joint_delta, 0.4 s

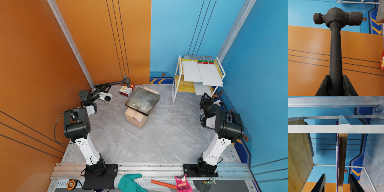R joints -19 112 40 74 -12 90, 475 -429 165, 99 -12 3, 3 -2 -100, 36. L joints 16 113 63 68 61 69, 497 289 270, 67 -72 15, 4 -16 -99, 21. Camera -108 28 879, 63 1 -77, 0 -100 -1

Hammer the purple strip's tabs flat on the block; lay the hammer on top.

R506533539499507506464 L500500500500500500479
